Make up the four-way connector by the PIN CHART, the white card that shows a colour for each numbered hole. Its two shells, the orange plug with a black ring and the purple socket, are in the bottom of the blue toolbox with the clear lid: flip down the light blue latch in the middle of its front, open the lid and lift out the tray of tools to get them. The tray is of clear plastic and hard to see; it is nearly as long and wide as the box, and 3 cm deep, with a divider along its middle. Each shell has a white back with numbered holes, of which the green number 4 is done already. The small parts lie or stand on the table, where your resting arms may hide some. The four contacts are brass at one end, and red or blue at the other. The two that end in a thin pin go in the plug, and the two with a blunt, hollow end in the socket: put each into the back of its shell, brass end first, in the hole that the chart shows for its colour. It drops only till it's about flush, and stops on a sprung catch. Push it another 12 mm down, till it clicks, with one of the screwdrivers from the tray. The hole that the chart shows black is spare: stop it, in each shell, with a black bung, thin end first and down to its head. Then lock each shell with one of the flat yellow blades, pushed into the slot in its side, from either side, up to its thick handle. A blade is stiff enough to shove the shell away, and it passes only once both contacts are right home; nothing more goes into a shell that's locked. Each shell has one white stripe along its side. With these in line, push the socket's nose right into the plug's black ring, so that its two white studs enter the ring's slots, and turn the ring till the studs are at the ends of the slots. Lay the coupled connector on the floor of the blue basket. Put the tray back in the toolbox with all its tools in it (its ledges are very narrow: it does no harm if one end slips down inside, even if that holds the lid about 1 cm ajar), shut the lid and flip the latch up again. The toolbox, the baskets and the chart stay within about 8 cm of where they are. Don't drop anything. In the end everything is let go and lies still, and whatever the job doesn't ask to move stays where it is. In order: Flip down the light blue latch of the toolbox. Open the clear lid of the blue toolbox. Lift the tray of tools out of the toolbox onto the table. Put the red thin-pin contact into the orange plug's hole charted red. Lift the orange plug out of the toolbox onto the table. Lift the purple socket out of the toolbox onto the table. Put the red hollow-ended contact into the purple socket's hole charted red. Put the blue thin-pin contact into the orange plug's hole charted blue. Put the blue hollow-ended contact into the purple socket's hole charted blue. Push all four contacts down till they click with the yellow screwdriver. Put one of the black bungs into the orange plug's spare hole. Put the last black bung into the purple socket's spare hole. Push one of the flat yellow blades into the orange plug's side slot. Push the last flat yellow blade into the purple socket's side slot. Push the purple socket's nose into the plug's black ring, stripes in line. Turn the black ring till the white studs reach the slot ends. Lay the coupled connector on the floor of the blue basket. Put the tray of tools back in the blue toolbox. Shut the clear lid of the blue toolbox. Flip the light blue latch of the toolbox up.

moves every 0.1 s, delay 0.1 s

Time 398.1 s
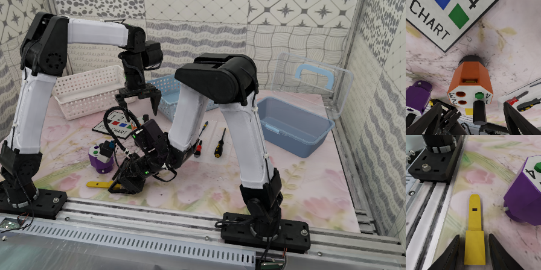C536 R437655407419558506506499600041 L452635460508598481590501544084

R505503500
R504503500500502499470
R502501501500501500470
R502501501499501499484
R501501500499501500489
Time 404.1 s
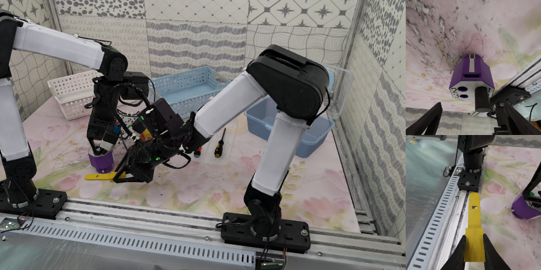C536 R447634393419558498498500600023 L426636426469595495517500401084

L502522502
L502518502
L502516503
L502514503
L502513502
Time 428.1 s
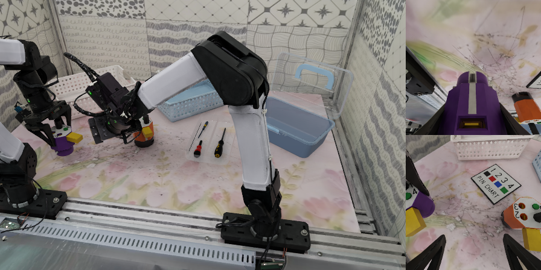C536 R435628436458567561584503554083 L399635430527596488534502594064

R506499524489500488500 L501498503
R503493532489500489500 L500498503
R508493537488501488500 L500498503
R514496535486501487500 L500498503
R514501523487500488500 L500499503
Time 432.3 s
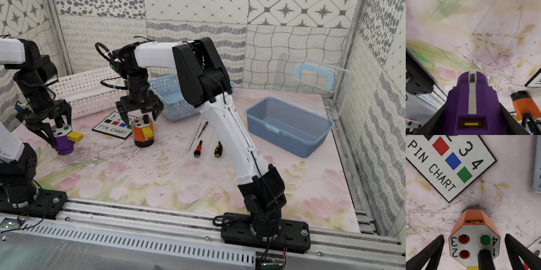C536 R451640461491597521589498546086 L400634431527596489534501594064

R500515500
R500515500
R500514500
R501512500500501500492
R501510499500501500492
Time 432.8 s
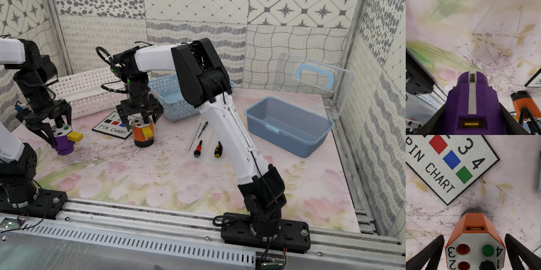C536 R451643461491597521589498546084 L400634431527596489534501594064

R501508499500500500495
R501507499
R501506499
R502505499
R502504499500500499472
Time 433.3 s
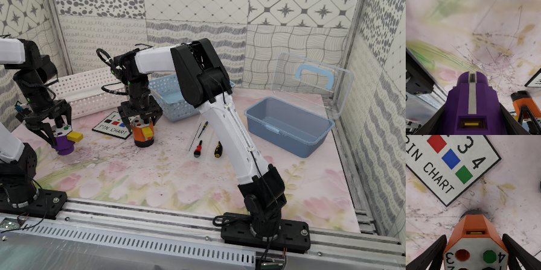C536 R451645461491597521589498546078 L400634431527596489534501594064

R501502499500500500472
R500500500500500500485
R500500500500500500487
R500500500500500500487
R500500500500500500487
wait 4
R500489500 L503498505506505500490
R501479499 L507496510513510499490
R504471497499504504490 L510494514519514499490
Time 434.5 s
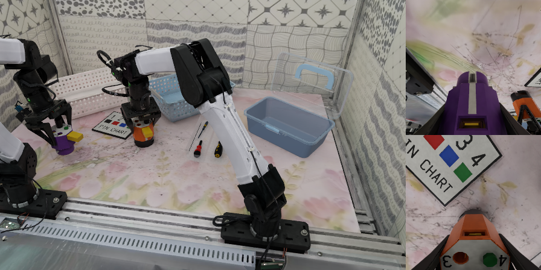C536 R451645460492598520589498546064 L400634432527596491537499593064

R505463497498509508490 L511492516523517499490
R509452494498514514490 L511493516523517499490
R514440491498517518490 L510496516522517499490
R511441492500514516490 L507499512516513500490
R507438493501515519490 L508498514518513499490
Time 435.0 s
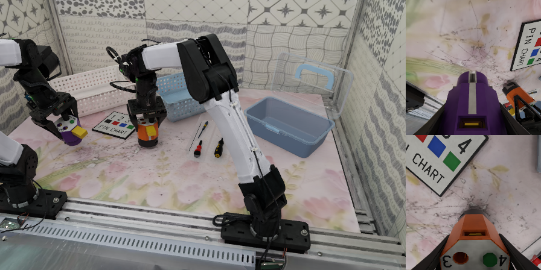C536 R457638457487598515594508532064 L404630436529595509553476581064

R506443491500516520490 L510496516520515499490
R511446486498518522490 L512494519524517499490
R512442487498519523490 L514491521526518499490
R511438490499520525490 L516490522527518498490
R510437490500520526490 L517489523528518498490
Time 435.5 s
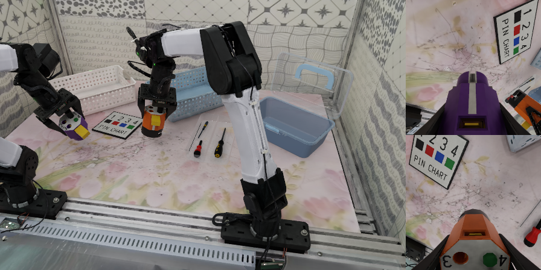C536 R465626452473595514596526509064 L408629440533592523566460563064

R509440488500520526490 L518487524528518498490
R509442487499520526490 L519484525529519498490
R509442488500519526490 L520482526530519497490
R509442488500519527490 L521480526531519497490
R510442488500519527490 L522479526532519497490
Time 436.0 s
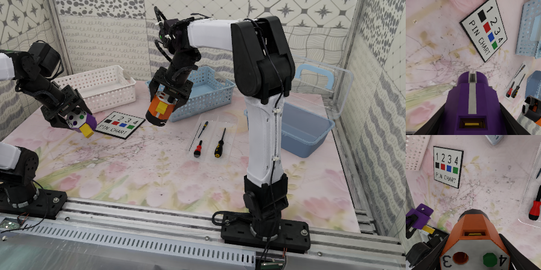C536 R472614447457589518588545485064 L412627444539585536576448540064

R511442487501518527490 L523476526533519496490
R511442487501518528490 L524474525534519496490
R511443487501518528490 L525471525534519496490
R511443487502517528490 L526469524535520496490
R511443487502517528490 L526467524536519496490
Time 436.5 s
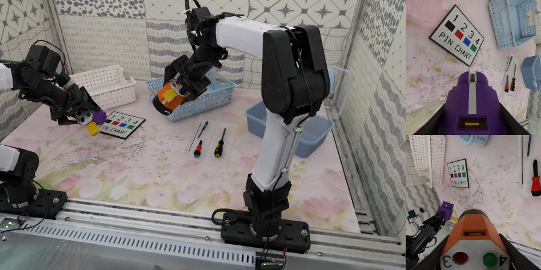C536 R482601440442577528564564458064 L419624448550573547581441506064

R512444487503516528490 L526466522537519496490
R513444486503516528490 L526463521538519496490
R513445486503516527490 L526461520538519495490
R514445486504516527490 L526458519539519495490
R514445485504515527490 L527457517539519495490
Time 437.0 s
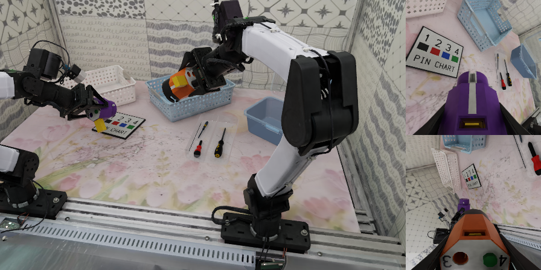C536 R490591435435564540537574443064 L425621451560560553579443477064

R515446485504515527490 L527456514540519495490
R507454490506509521490 L527456512540519495490
R500463494507504515490 L526457511540519495490
R494471499508499510490 L526456509540519495490
R494474501508498507490 L526454507541519495490
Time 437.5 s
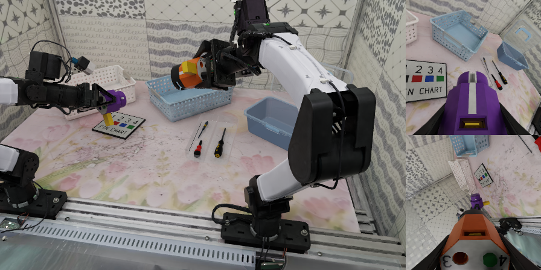C536 R496583430432552551510576436064 L432616454571544554570453446064

R495473501510498506490 L525453504541519494490
R495473501510498506490 L525452502542518494490
R496474501510498505490 L524453500542518494490
R497478500509498504490 L524453497542518494490
R498484500506499502490 L522453495542517494490
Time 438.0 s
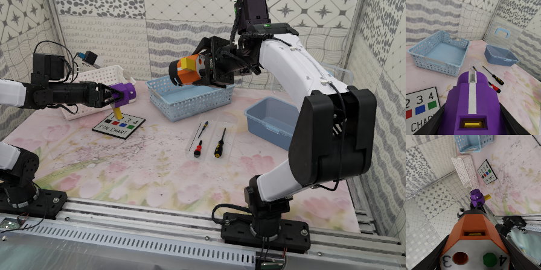C536 R495580430429547552507578438064 L440610455583528549556471422064

R499489501504500501490 L521453493543517494490
R500493501 L520454491543517493490
R500497501 L520456490543517493490
R501499500 L519456489543516493490
L518456487543516493490
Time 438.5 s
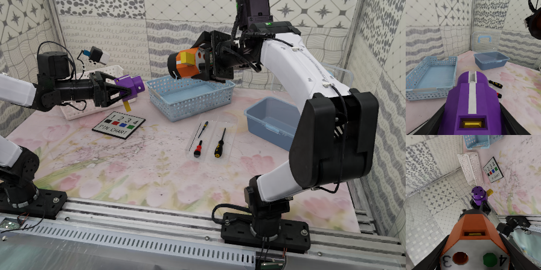C536 R494576431428543554506581442064 L448604454592513536537499407064

L517456486543516492490
L517455485543516491490
R501502500 L516454485544516491490
R501502500 L516451485545515490490
R501502500 L515452485545515489490
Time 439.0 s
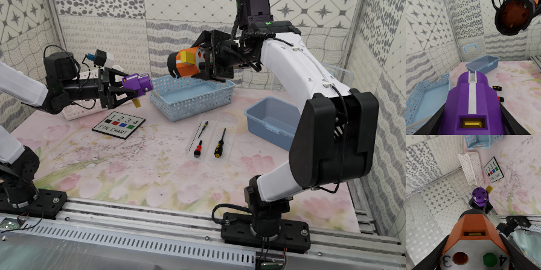C536 R494576431427543554506582442064 L454601451598503522520524405064

R500502500 L514456484544514489490
R500502500 L513461483543514489490
R501502500 L513463482542514489490
R501502500 L512465483541513489490
L511467483540513489490
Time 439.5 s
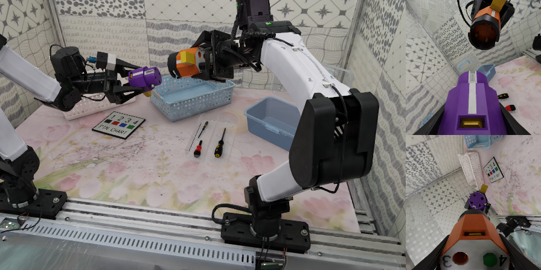C536 R494576431428543554506581442064 L461595448600493502505554416064

L509470484536511489490
L508474486532509490490
L510476485525505491490
L511477486519502492490
L512478488514500493490
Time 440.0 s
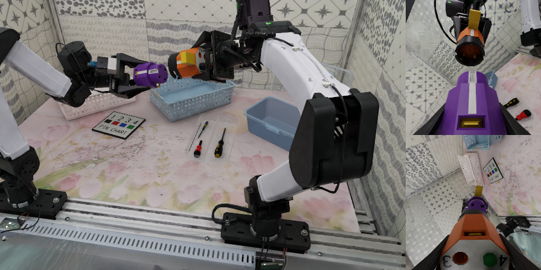C536 R495576431428544554506581442064 L466590443598489484497575434064

L507480494511498493490
L506480498509496493490
L505479499508495493490
L507479498508496494490
L507478498508496494490
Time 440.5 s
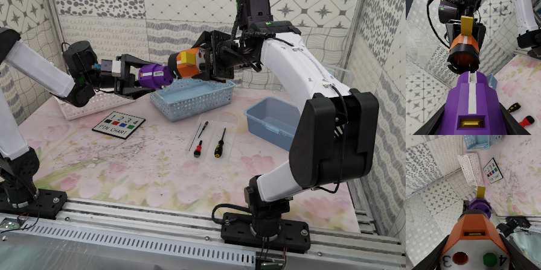C536 R495576431428544554506581442064 L470590440598490481496577436064

L506476498509496493490
L505476498509495493490
L502476499509495493490
L500476500509496492490
L498476500509496492490
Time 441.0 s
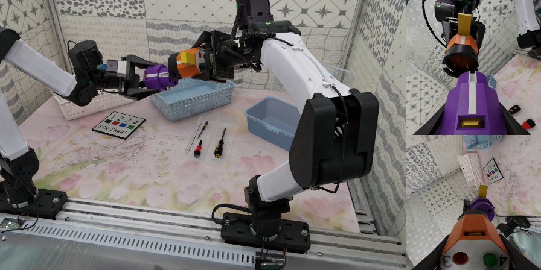C536 R495576431428544554506581442064 L473590440598491482495576436064

L498476500509496492490
L498476500509496492490
L498476499509497492490
L497477499509497492490
L497481498508498493490
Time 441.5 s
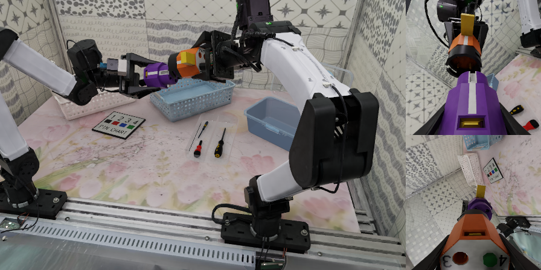C536 R495576431428544554506581442064 L473588440598489483498578437064

L498487499506499495490
L499494499503500497490
L500498500
hold
L501503501
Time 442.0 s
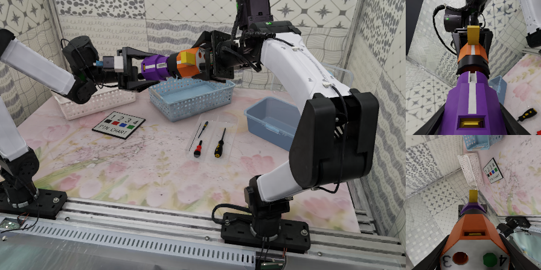C536 R495576431428544554506581442064 L472583440597484483504582443064

L501504501
L501504501
L501504501
L501504501
L501504501
L501504501
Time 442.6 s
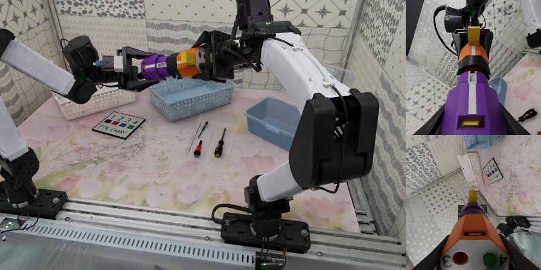C536 R495576431428544554506581442064 L472583440597484483503582443064

L501504501
L501503501
hold
hold
hold
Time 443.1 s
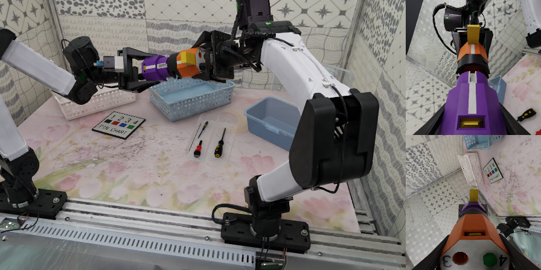C536 R495576431428544554506581442064 L472584440597485484503582442064

L502500500501499501490
L503499500502498501490
L506498499503498500490
L506495498503498499490
L504493498503498499490
L503493499503498499490
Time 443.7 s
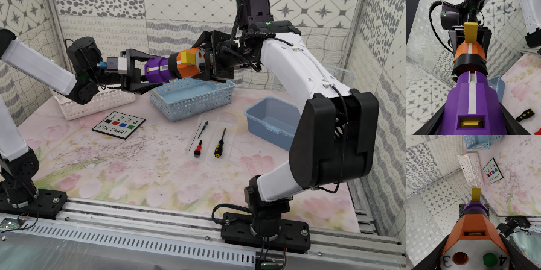C536 R495576431428544554506581442064 L474585439598486484502581441064

L502493500503498499490
L501492499504499498490
L501492498504499498490
L500492498504499498490
L500492498504499498490
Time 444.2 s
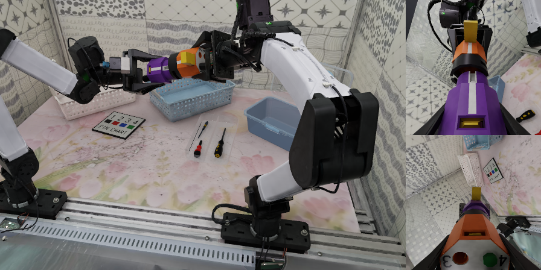C536 R495576431428544554506581442064 L475585439598487485502581441064

L500492498504499498490
L499492498504500498490
L499492498504500498490
L499492498504500498490
L499492498503500498490
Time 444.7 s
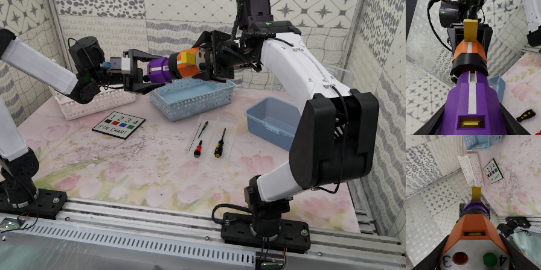C536 R495576431428544554506581442064 L476585439598487485502581442064

L499492498503500498490
L499493498
L499493498
L499495498
L499495498
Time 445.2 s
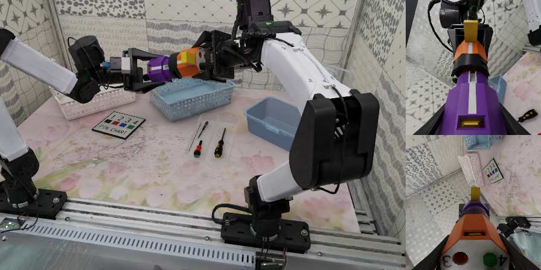C536 R495576431428544554506581442064 L476584439598487485503582443064

L499496498
L499496498
L499497498
L500497499
L500497499
L498494497
L496490496
L496491496
R500503501 L497493496
R501503501
R502506501498501498490 L500503500
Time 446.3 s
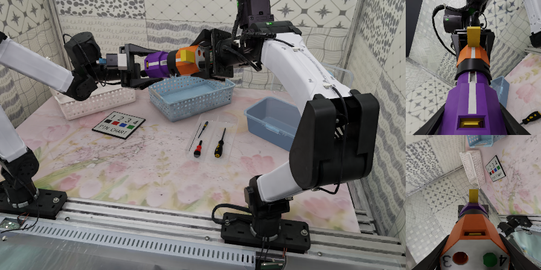C536 R494575430426541554505583444064 L474581438598485485504583445064

R503506501498501498490 L500503501
R503506501498501498490 L500503501
R503505501498501498490 L500503501
R502505500 L500502501
R502504499
R502503499
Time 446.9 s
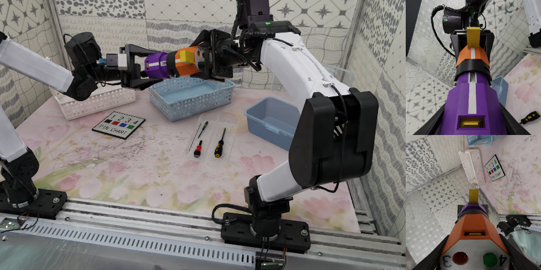C536 R494575431426542553506582443064 L475581438598486485503583444064

R502503499
R502503500
R502502500
R502502500
R502501501 L500499502
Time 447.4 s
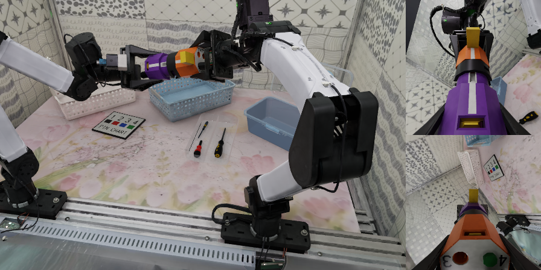C536 R494576430426543552507582443064 L475582437598486484502582443064

R502501501 L500498502
L500498501
L500498501
L500498501
L499498502
L501498501
L502498499501497499490
L503498498501497499490
L504498498502496499490
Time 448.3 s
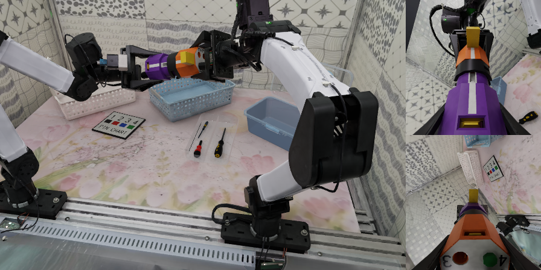C536 R494576431427543553507582443064 L475582438598486485503582443064

L505498495502497499490
R499502499 L507498494502497499490
R498501498 L508497493502498499490
R498501498 L508496493
R497500498 L508496493
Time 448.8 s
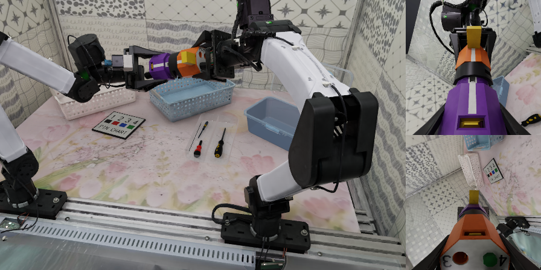C536 R495576431428544554507581442064 L478582437598485488506582443064

R497500499 L508495493
R497499499 L508494493
R497499499 L509494493
R497499499 L509494493503501500490
R497499499 L507494492503502500490
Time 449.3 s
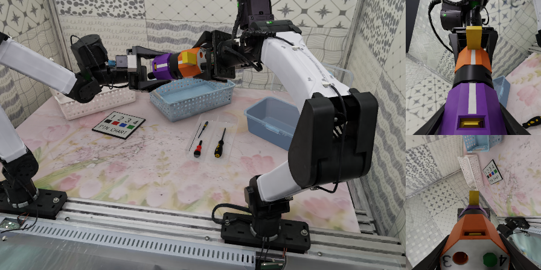C536 R496576431429544555506581442064 L480581437598485490507582443064

R497500499 L506494492503502500490
R496500499 L505495492503502500490
R496500499 L505495492503502500490
R496500499 L505495492503502500490
R496500499 L505495492503502500490
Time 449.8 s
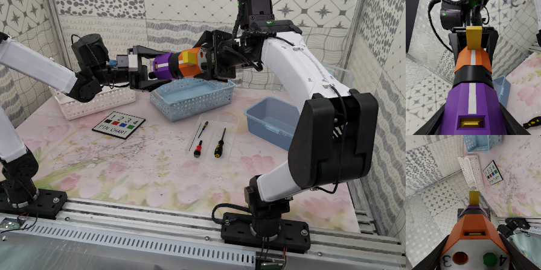C536 R496576431429544555506582442064 L480581437598486490506582443064

R495500499 L504495492503502499490
R495500499 L504495492503502499490
R495500499 L504495492503502499490
R495500499 L505495491503502499490
R495500499 L506494490503502499490
R495500499 L507493489503502499490
R494500499499498502490 L508493488503502499490
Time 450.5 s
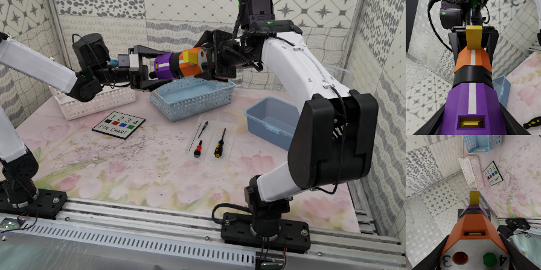C536 R496576431430544556506582443064 L481581437599486491506582443064

R494500499499497502490 L508492489503502499490
R493500499500497502490 L507492490503502499490
R493499499500497502490 L506493490503502499490
R492498500500496503490 L505493491503502499490
R492499500500496503490 L505494491503502499490
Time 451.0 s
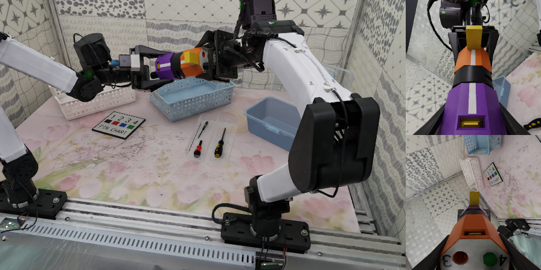C536 R497576430431545557506582443064 L481581436599486490506582443064

R492499500500496503490 L505494491503502499490
R492499500500496503490 L505494491503502499490
R491498500500496503490 L505494491503502499490
R492498500500496503490 L507493490503502499490
R492498500500496503490 L509491489503502499490
R491498500500496503490 L510491488503502499490
R491498499500496503490 L509491488503502499490
R490498499500495503490 L508491488503502499490
R489498498500494504490 L507491488503503498490
R488497497500494504490 L506491487503504498490
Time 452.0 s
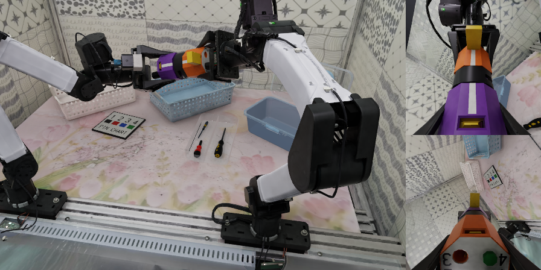C536 R498576431433545559506582443064 L482581437599487492506582443064

R487497497499494504490 L506491487503504498490
R487498497499494504490 L506491487504504498490
R487497497500494504490 L506491487504504498490
R487497497500494504490 L506491487504504498490
R487497497500494504490 L502492489504504498490
R487497497500494504490 L498494491503504498490
R487498497500494504490 L494496493503504498490
R487497497500493504490 L491497494504504498490
R488497497500494504490 L487498496504503498490
R489497497500494503490 L485500497503503498490
R491498497499495503490 L483503499502502499490
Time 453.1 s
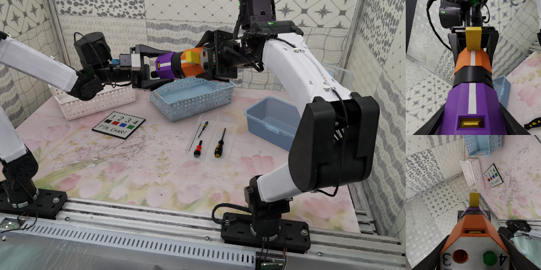C536 R497576431431544557506582443064 L481581437599486490506582444064

R494500497499496502490 L481505499
R499499497 L481506500
R501498497 L482506502
R503498499 L482506504
R504499500 L481507506
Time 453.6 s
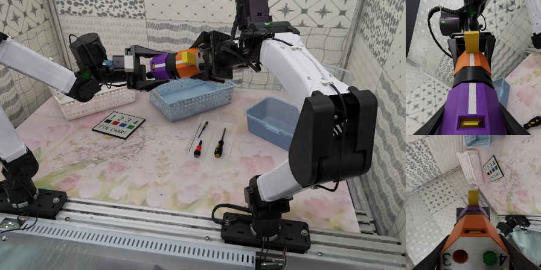C536 R493576431426543552507582442064 L478581436598485486505583445064

R504499500 L480509507
R505500500 L479510509
R506499500500503499490 L480510509499497501490
R507499500500504499490 L482510510499497501490
R509499500500504498490 L483509510499496501490
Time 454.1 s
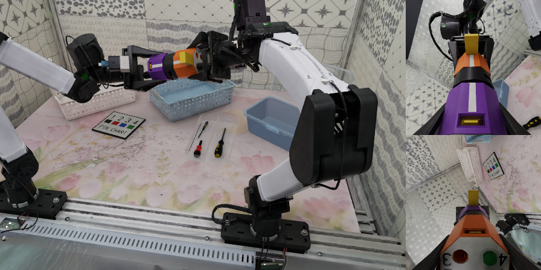C536 R492577430425542550508582443064 L476581435597484483504584445064

R510499501500505498490 L485510511499495502490
R510500501500505498490 L485511512499495502490
R510500501500505498490 L486511512499495502490
R510500501500505498490 L486511512499495502490
R511500501500506498490 L486511512499494502490
R511500501500506498490 L486511513499494502490
R511500501500506498490 L492511511499494502490
R511500501500506498490 L498511509499494502490
R511500501500506498490 L503511507499494502490
R511500501500506498490 L507511506499494502490
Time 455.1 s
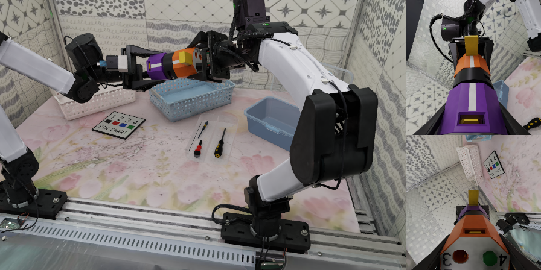C536 R492576430424542550507582443064 L476580434597483482504584445064

R510500502500505498490 L508511507498494502490
R506502502499503498490 L505510506499496502490
R501503502499501499490 L503509505500497502490
R499502502 L502508505500498502490
R497503502499499499490 L502506503501499501490
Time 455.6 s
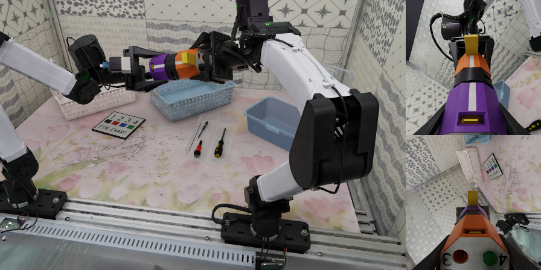C536 R494577429426543551507581442064 L478581434597483483505584446064

R496504501498497500490 L502504500502500501490
R496504502498498500490 L502504500
R495505501498497500490 L502503498
R493506501498496500490 L503502496503501500490
R494506501498496500490 L503502496503501500490
R494506501498496500490 L503502496503501500490
R494505501498496500490 L502502497503501500490
R494505501497496500490 L502502497503501500490
R494505501497497500490 L502502496503502500490
R494504500498497500490 L502502497
R495503499498497501490 L502501497
R495503499498497501490 L502501497
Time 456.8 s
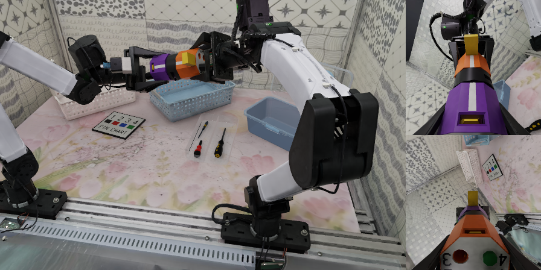C536 R494577430426543552507581442064 L478581434597483483506584446064

R494503499498497501490 L501501496
R494503499498496501490 L501501496
R494503499498496501490 L501501496
R494503499500496502490 L501502496500502499490
R494504499502496503490 L501502496498502498490
R493504499502496503490 L503501495498502498490
R492503499501496503490 L504499493498502498490
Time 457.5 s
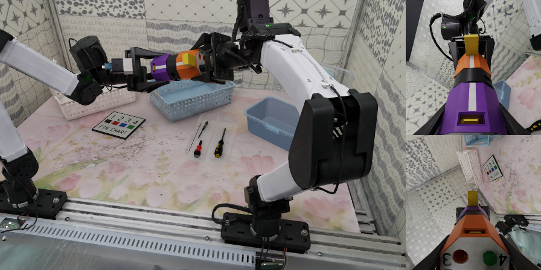C536 R494578430426543552507582443064 L479582435597483484506584446064

R491501498501495503490 L504495491499502498490
R490501497500495503490 L505494490499502498490
R489501497500494503490 L505495490499503498490
R489501497500494503490 L504495491499503498490
R489499497500494503490 L503495491499503499490
